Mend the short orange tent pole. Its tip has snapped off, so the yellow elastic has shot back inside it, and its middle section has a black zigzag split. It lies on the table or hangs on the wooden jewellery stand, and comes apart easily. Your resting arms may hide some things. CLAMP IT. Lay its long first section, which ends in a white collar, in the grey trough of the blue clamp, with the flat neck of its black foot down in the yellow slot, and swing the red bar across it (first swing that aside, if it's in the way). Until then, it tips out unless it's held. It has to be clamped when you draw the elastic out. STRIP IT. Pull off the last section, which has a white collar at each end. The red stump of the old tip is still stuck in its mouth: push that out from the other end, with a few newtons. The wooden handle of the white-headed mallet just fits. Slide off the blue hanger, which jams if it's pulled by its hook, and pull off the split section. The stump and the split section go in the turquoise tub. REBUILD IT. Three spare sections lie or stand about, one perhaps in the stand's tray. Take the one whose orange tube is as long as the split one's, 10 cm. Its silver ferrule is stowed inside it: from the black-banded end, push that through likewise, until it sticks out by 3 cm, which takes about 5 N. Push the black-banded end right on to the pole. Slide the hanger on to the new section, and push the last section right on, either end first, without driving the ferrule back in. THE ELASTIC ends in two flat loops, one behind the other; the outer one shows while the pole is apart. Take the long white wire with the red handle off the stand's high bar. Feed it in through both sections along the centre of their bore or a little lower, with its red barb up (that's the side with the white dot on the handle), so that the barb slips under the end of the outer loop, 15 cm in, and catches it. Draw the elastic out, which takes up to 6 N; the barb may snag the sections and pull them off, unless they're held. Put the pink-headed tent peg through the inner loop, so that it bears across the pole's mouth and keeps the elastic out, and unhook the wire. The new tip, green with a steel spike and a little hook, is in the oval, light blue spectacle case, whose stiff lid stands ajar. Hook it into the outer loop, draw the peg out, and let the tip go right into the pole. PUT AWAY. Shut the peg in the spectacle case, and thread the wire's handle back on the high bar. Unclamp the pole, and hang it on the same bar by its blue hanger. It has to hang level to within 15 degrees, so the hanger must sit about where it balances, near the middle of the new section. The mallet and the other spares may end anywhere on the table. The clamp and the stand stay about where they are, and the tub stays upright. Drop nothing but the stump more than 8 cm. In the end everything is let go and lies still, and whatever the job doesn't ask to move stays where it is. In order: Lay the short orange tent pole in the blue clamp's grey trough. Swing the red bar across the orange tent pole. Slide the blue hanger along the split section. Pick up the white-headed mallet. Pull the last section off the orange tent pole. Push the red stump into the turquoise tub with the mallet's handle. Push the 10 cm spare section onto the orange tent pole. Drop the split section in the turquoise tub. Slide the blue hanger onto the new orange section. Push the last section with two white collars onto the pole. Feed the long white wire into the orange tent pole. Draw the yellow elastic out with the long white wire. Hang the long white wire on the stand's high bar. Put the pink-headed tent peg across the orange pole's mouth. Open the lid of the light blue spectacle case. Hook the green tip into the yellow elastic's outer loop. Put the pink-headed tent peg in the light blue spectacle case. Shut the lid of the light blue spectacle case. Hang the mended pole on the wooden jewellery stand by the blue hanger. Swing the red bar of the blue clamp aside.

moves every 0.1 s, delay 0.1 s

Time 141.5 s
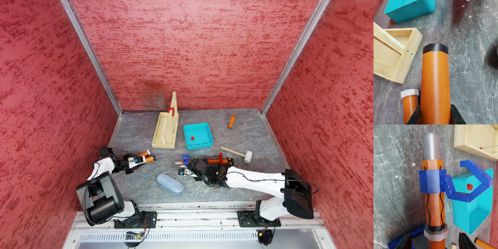C550 R516696339478574563495434575049 L438701347565558549526544414028

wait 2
R495501506501498502500
R489504513502495503500
R490509517502495502500
R492515518501496501500
R495517515
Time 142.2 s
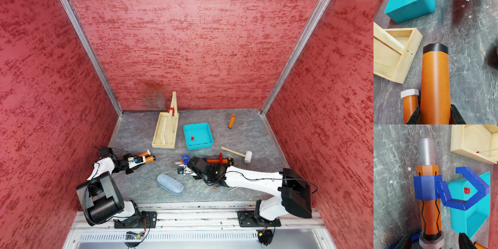C550 R514698343476572564495433574049 L438701347565558549526544414028

R495516512499498499500
R495509508
R495508507
R494506508
R494506508
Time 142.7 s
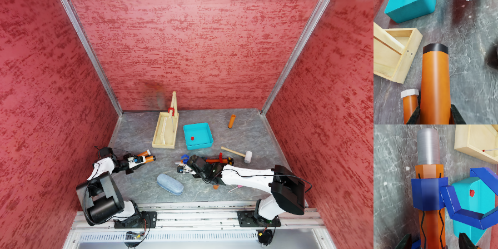C550 R513702346476573564494433574049 L438701347565558549526544414028

R496508507
R498508506499499499500
R499509506
R500510505498500498500
R500508504
